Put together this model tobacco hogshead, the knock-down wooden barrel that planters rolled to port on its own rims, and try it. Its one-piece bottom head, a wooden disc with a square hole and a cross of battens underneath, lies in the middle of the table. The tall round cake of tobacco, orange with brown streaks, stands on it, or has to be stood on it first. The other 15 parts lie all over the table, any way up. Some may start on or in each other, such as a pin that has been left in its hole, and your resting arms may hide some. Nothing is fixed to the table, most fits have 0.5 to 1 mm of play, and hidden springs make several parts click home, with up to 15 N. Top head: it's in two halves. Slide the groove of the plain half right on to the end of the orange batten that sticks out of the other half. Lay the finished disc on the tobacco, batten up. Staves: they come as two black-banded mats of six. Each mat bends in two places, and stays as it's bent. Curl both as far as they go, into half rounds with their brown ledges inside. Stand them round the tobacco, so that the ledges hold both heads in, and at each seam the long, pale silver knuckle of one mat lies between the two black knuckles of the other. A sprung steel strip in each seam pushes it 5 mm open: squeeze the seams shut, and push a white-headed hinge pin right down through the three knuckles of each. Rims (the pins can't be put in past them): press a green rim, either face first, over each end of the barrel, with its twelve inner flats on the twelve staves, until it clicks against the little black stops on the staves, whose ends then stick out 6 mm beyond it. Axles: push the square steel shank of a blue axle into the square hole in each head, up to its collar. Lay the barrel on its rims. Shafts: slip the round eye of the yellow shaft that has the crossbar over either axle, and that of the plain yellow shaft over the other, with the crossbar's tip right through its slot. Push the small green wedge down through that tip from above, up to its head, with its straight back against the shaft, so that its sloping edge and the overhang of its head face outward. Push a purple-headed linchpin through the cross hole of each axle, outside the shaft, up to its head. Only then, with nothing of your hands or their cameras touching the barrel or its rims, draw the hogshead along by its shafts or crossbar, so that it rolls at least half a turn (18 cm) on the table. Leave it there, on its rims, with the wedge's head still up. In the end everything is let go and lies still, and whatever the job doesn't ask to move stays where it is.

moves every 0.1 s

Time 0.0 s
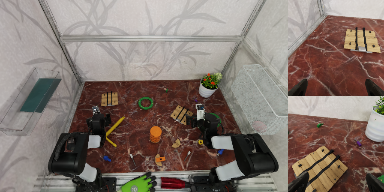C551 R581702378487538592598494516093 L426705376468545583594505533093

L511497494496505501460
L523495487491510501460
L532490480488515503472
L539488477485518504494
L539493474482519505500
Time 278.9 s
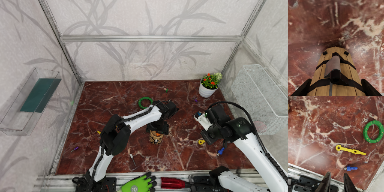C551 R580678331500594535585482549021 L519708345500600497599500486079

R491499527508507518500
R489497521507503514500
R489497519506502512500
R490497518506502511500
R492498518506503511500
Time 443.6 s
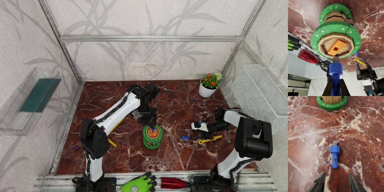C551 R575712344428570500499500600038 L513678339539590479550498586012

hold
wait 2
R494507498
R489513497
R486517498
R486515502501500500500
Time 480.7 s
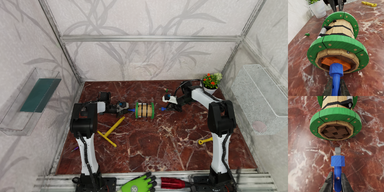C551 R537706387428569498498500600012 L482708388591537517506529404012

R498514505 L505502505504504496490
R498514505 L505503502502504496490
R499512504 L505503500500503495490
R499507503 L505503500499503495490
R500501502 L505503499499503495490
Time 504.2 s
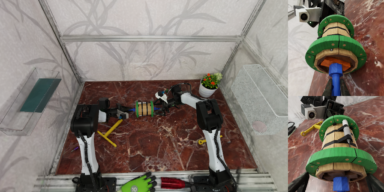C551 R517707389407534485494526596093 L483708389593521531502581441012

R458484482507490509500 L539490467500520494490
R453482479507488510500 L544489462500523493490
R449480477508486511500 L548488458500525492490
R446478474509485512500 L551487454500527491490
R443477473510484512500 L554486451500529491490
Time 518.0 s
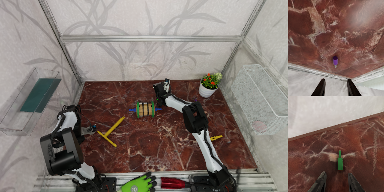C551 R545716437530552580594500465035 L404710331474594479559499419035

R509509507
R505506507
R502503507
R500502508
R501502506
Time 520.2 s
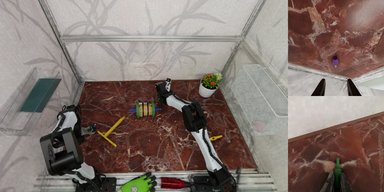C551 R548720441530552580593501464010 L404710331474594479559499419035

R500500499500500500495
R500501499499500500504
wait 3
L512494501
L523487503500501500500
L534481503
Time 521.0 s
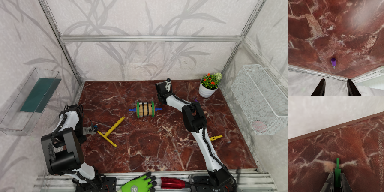C551 R548720441530552580593501465010 L407710331473594478557497418035

L540475504
L537473502502497501500
L513488498502496501500
L493502494501495501500
L483508493500495501500
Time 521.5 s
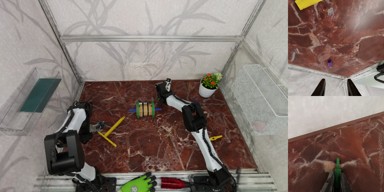C551 R548720441530552580593501465010 L415706333473594479558498419035

L481509495
L482508498
L481508499
L483507498499502502500
L486506498499503502500
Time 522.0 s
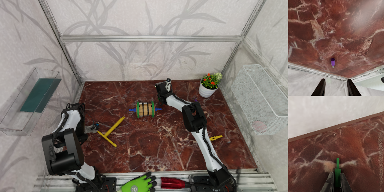C551 R548720441530552580593500465010 L408708332474594479560499420035

L489505498499503502500
L490505498499502501500
L490505498
L489505497
L492504497
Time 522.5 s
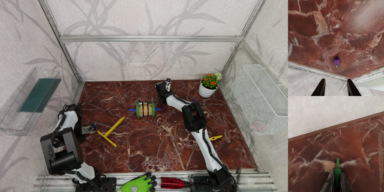C551 R548720441530552580593500465010 L404710332473594480560500420035

L495503498498502502500
L497502498498502502500
L498502497
L499502497
L499502497
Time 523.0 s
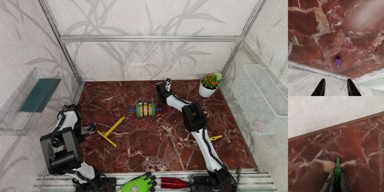C551 R548720441530552580593500465010 L403710332472594480559500419035

L500501498
hold
hold
hold
hold
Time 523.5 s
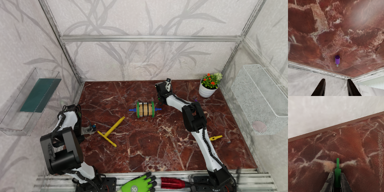C551 R548720441530552580593500464010 L403710331471593479559500419035

R497486498500499500500 L498515496
R494471496500498500500 L496529494
R491458492500496500500 L495530494
R490445490502494500500 L493522500
R486434490504493501500 L491512506504500501500
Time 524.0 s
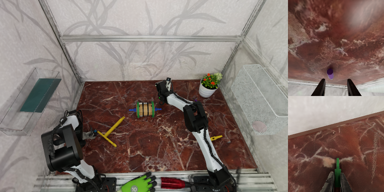C551 R548716438529556577594497467010 L403719328472593476559497419035

R482429487506493501500 L492508506504500501500
R479431485507492501500 L494508503
R479438481505492501500 L496507502
R480443480505492500500 L497505502
R481443480505492500500 L498502502
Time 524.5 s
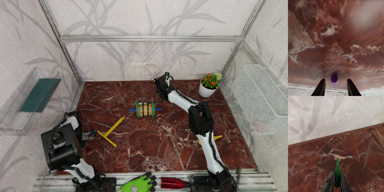C551 R541698432521555581597499475010 L401722329472593478558499419035

R482443480505493500500 L498500501
R480443478505493501500
R479443476505493501500
R479445475505492501500
R477453471505492501500 L500500500501499500495
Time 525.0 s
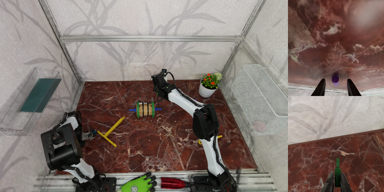C551 R533683423514555582599500484010 L401722329472593479558499419034

R476460468505493500500 L500500501501499500495
R474466466504493500500 L500500501501499500490
R472472465505493501500 L500499501501499500490
R474475465505494501500 L500499501500500500490
R476477466506495502500 L501499501500500500490
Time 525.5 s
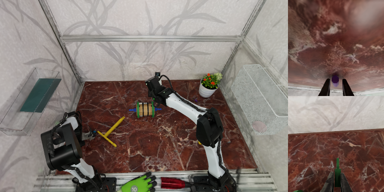C551 R521679409505557582600498496010 L401722329472593479559499419018

R475476467507496503500 L501499501500500500490
R476476467508497503500 L500499501500500500492
R476475468508498504500 L500499501500500500494
R476474468508498504500 L500499501500500500495
R477474468508498505500 L500499501500500500495
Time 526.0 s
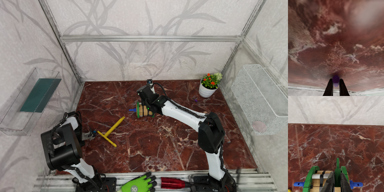C551 R509679394497558582600498506010 L401722329472593479559499419010

R479476468508498504500 L500499501500500500495
R479477467508498504500 L500499501500500500505
R478478468508499504500
R478478468507499504500
R479478468507499504500
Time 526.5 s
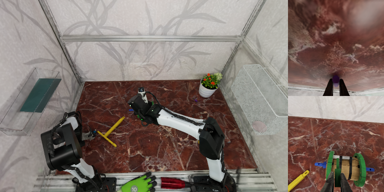C551 R497678379489557581599498514010 L401722328472593478559499419010

R480478468507498504500
R480478468507499504500
R480481468506499505500
R480485469506499504500
R479488470506498505500
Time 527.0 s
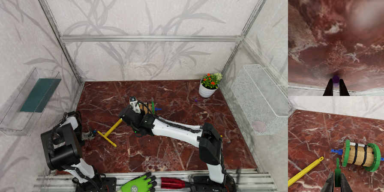C551 R486678364482557580597498523010 L400722329472593479559499419010

R480496474506498504500
R481506476506498504500
R481514478506499504500
R481521481506498505500
R479525483506498505500
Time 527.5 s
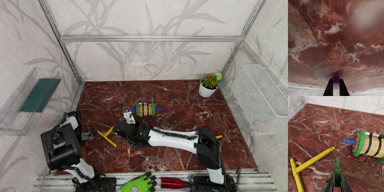C551 R479685352476557579595498531010 L400722329472593479559499419010

R479529485506498505500
R478529486506498505500
R478528485506497506500
R478527485506497506500
R480528487506497507500
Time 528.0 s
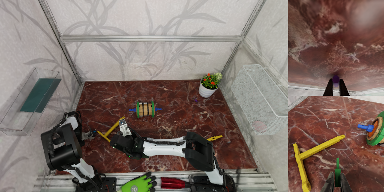C551 R473700344470557577593498538010 L400722329472593479559499419010

R481529489506497506500
R484528491505497506500
R486519495505498506500
R489514498505498506500
R490511499505498506500
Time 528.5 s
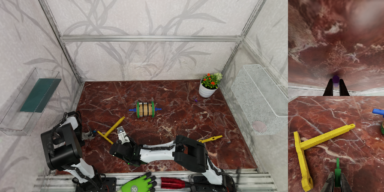C551 R469712341467556576591499541010 L400722329472593479559499419010

R491512499505498505500
R492513499504498504500
R493509499504498503500
R494506499504499503500
R494505499504499504500
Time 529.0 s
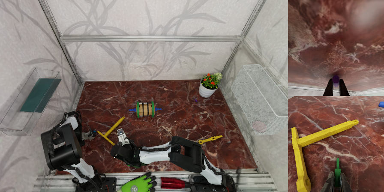C551 R468717340465554576591500542010 L400722329472593479559499419010

R495506499503499503500
R496508499503499503500
R496508499503499503500
R496506499503499503500
R496503499503499502500
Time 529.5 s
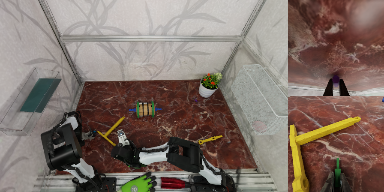C551 R468719340464554576591500542010 L400722329472593479559499419010

R497501499503499502500
R497501499503499502500
R497501499503499502514
R497501499503499502512
R497500499502500502508
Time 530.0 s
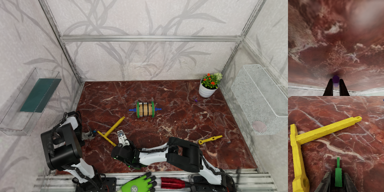C551 R468720340463553576590500543021 L400722329472593479559499419010

R498498500
R499497501
R500497502
R501499502
R502499501
